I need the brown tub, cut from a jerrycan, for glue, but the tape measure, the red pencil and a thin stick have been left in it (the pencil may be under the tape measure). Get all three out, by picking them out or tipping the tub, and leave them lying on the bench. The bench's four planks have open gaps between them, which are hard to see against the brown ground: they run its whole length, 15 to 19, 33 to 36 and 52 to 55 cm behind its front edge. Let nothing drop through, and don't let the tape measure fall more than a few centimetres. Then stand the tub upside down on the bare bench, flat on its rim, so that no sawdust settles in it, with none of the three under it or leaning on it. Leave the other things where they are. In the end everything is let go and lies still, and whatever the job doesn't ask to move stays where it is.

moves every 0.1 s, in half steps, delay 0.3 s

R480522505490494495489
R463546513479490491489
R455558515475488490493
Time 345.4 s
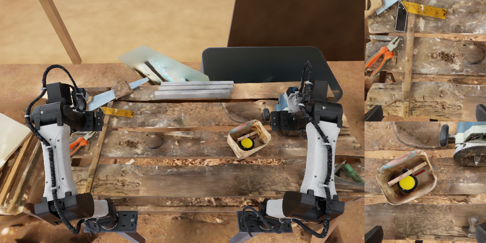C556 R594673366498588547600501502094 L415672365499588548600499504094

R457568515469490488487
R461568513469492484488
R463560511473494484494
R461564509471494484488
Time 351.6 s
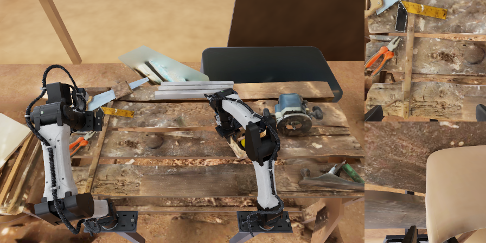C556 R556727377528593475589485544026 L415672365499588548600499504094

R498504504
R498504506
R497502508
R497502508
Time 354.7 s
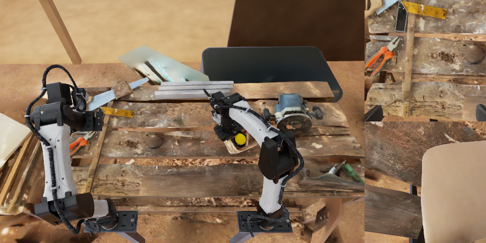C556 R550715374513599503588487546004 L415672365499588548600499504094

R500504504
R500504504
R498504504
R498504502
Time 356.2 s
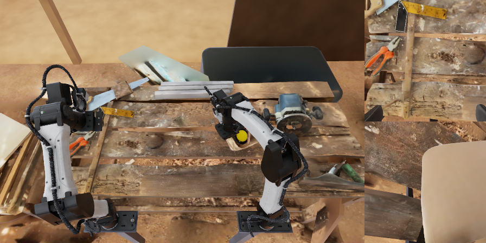C556 R550712375515598509587483546004 L415672365499588548600499504094

R431492493511478513497
R425490493513474517497
R417486492515472519497
R427486493513476519497
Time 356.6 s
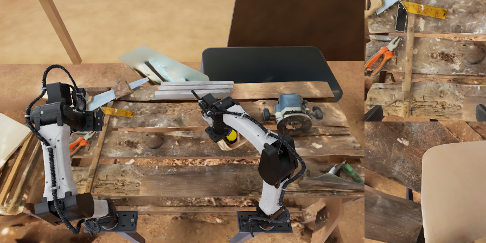C556 R538712374510598516581483555004 L415672365499588548600499504094

R415482492516472523497
R409480493518470527497
R423480495516474525497
R411476494516472529497
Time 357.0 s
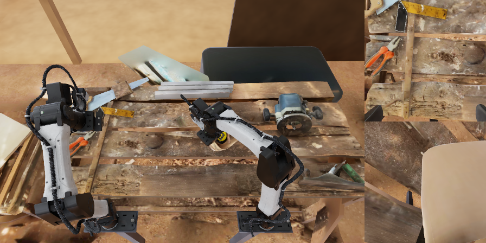C556 R528713372505598521576483563004 L415672365499588548600499504094

R401470495518470533497
R416470498518474531497
R405470495518470533497
R395468496519468537497
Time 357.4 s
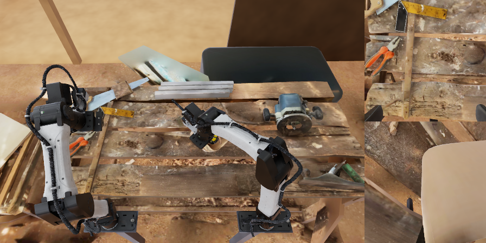C556 R519714371498597525570483570004 L415672365499588548600499504094

R410466498519474535497
R398464499519472539497
R388466500519470541497
R394464502519472539497
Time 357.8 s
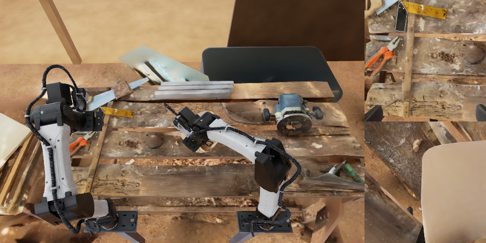C556 R510715369489595529564484576004 L415672365499588548600499504094

R380466501519468543497
R372472501519466545497
R382476502517470541497
R374482503517468545497
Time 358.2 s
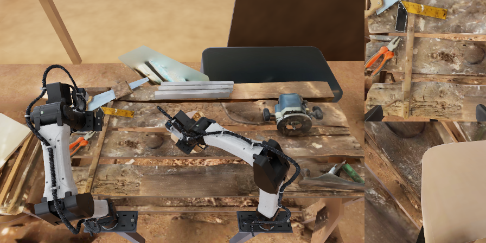C556 R500715367478592532558486580004 L415672365499588548600499504094

R366484502517466547497
R384482502517470543497
R382478502518468549497
R382472502520468555497
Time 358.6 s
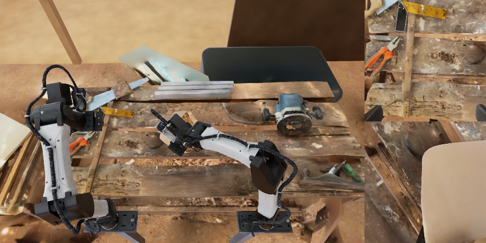C556 R488716366464587534551488585004 L415672365499588548600499504094

R386474504523468563497
R392474502525466568497
R404474499525466574497
R416476498526466578497
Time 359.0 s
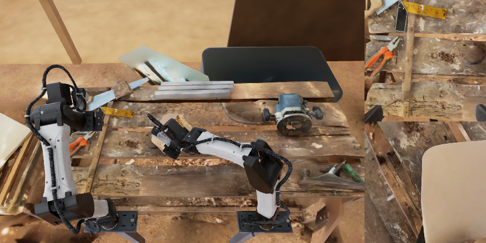C556 R481720365455583533547491588004 L415672365499588548600499504094

R435482491524466579497
R447486482522466577497
R456480479519470573497
R458476479517472571497
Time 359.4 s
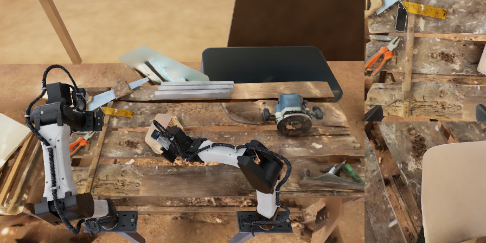C556 R474724367433563538544493589004 L415672365499588548600499504094

R464470477517472567497
R472466474517474563497
R476466472512474561497
R478468470510474557497
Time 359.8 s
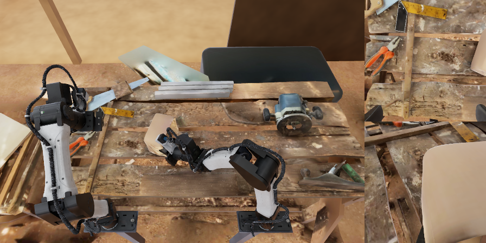C556 R473727367420545540543497590005 L415672365499588548600499504094

R477470466510474553497
R477474462508474550497
R477476458507474546497
R475480456505474542497
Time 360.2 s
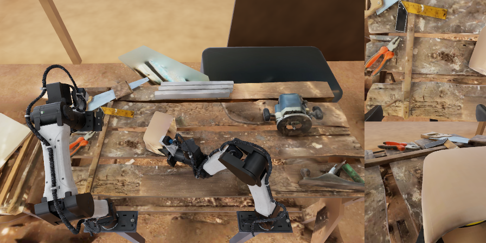C556 R472726368413524542543499590005 L415672365499588548600499504094

R471484454505472536497
R465486456504474532497
R451486455502474528497
R441488454502474522497
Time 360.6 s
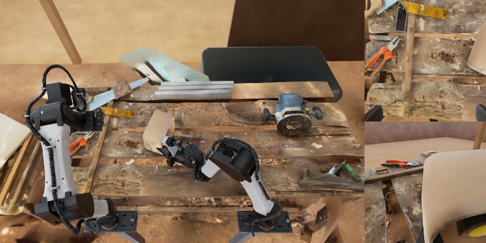C556 R471725369410507544544502590005 L415672365499588548600499504094

R428488453501474518497
R418488454501474516497
R419484456501476512497
R427484461503480508497
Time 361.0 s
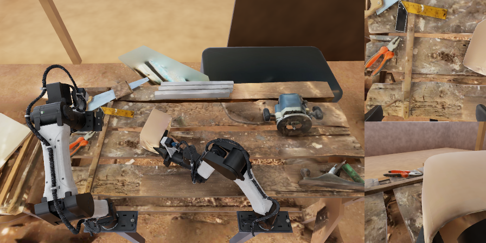C556 R466724369410498543543504590005 L415672365499588548600499504094

R442486468502482506497
R440474474504484504497
R434462477506486500497
R446464476506486502497
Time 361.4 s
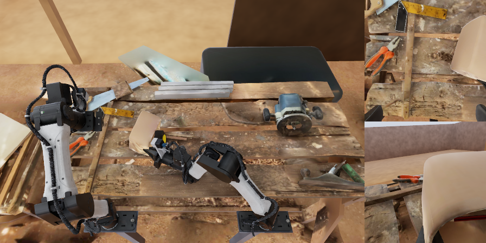C556 R455723366408497538538507592005 L415672365499588548600499504094

R464466473508486505497
R480466473511486509497
R486466475511486509497
R486466475511486509497
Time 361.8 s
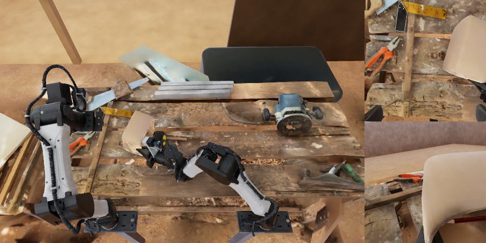C556 R448723366408501539538509592004 L415672365499588548600499504094

R486466475511486509497
R486466477511486509497
R486466479511488509497
R489466483509488509497
R493468488509492509497
R498472496509494509497
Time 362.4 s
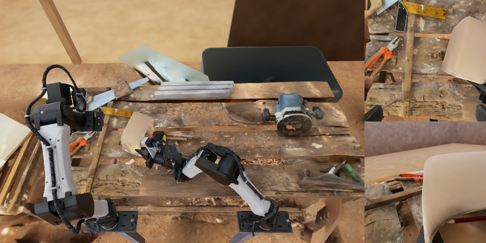C556 R447723365407502537537508592004 L415672365499588548600499504094

R500476500507498508497
R500478502507500508497
R502482506504502506497
R502488506
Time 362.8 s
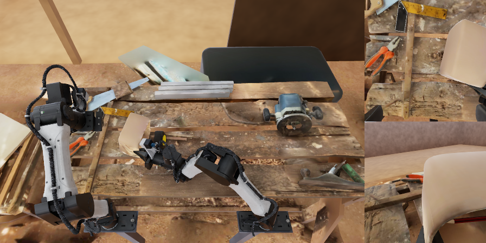C556 R445722363406500533533507594004 L415672365499588548600499504094

R502494506
R502498504
R502500504
hold
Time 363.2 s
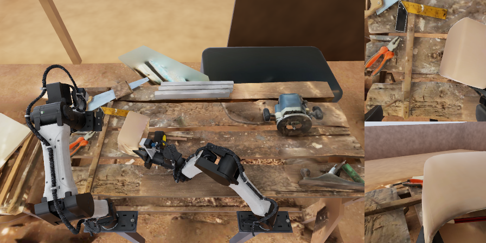C556 R445719363405497532532506595004 L415672365499588548600499504094

hold
R486508505495502488497
R473516508494502474497
R463524511491502463497
R464532505489500457497
R476532500487500459497
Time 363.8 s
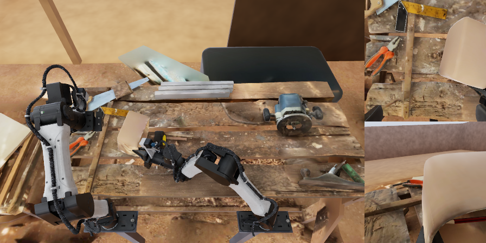C556 R444719363405497532532505595004 L415672365499588548600499504094

R482530495487502461497
R486526497489502465497
R486520499492502467497
R488514499492504471497
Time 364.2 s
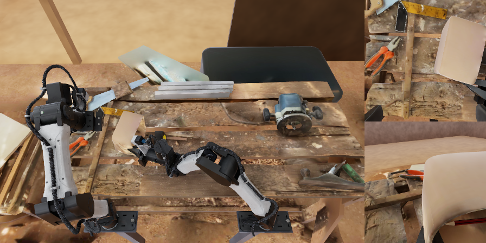C556 R438722365406514531532504595004 L415672365499588548600499504094

R492510499494504472497
R496512498491504465497
R498514496491504457497
R504512496488504451497
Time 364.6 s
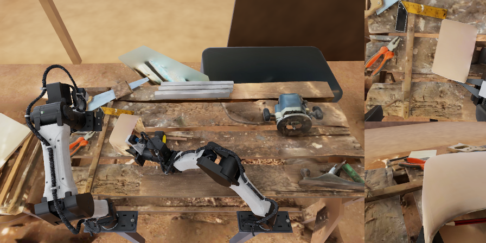C556 R435724365408524530532503595004 L415672365499588548600499504094

R512512493488504447497
R519518491486504445497
R525524490486504443497
R529532488486504441497
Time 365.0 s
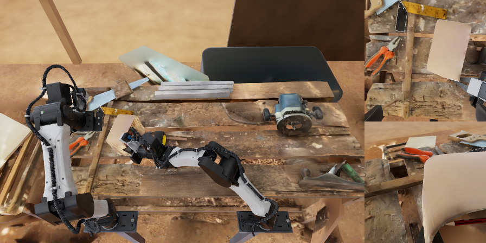C556 R432723366412538529532501595004 L415672365499588548600499504094

R531544486486504439497
R533566486486504447497
R537596483487502453497
R541622481485504455497
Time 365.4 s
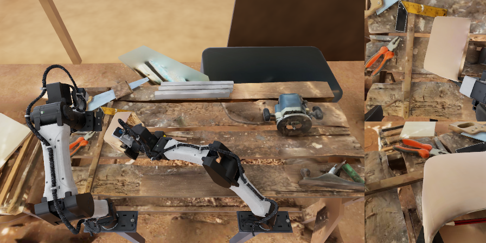C556 R431714367420553528532498595004 L415672365499588548600499504094

R537622483485504459497
R531602488488504467497
R525580488492504474497
R519560491493504480497
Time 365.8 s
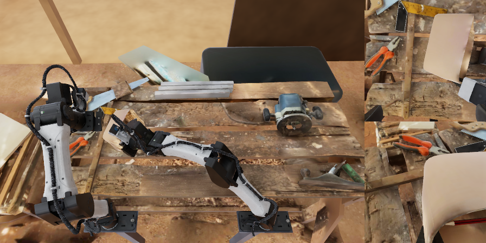C556 R432716366425561527531497595004 L415672365499588548600499504094

R516542493495502486497
R514532493495502488497
R514530495495500490497
R514530495495500490497
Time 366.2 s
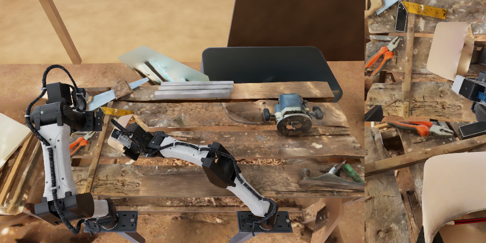C556 R434722366430566527532496595004 L415672365499588548600499504094

R514530495495500490497
R514528495495500490497
R512528495495500490497
R512528495495500490497
R512528495495500490497
R512526495495500490497
R512526495493502492497
R510524495495502492497
R510524495495502492497
R510522497495502492497
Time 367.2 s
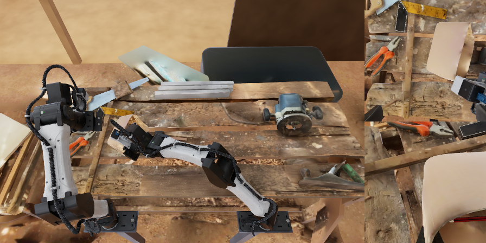C556 R433722365430566527532495595004 L415672365499588548600499504094

R510522497495502492497
R510522495496502494497
R510522497496500494497
R510522497496500494497
R510522497496500494497
R510522495496500494497
R510520497496500494497
R510520497496500494497
R510520495496500494497
R508520493496500494497
R508520493496500494497
R508520495496500494497
R508520495496500494497
R508520495496500494497
R508520495496500494497
R508508495498500506497
R508498495501500518497
R506498496504500532497
R500498494505500540497
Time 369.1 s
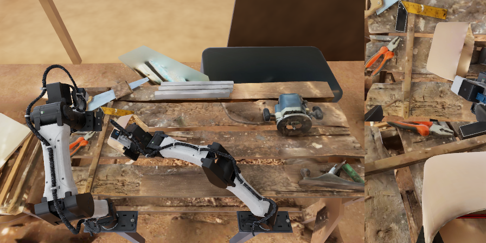C556 R433722365430566527532495595004 L415672365499588548600499504094

R494500494505500546497
R488500499506500550497
R484500501505498548497
R484498501505496542497
